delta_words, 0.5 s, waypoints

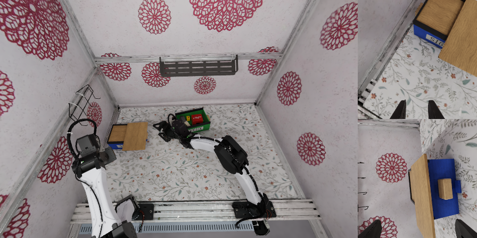R -154 748 530, -87 27 41, 26 96 -9, 83. L -372 662 315, -27 83 49, 86 -1 50, 28. Camera 888, -2 77 64, 100 3 0

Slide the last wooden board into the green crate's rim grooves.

R left 48 down 17 away 17 tipaway 1 ccw 2 tipleft 7 close 9 L left 3 up 2 away 2 tipaway 1 tipleft 1 close 1
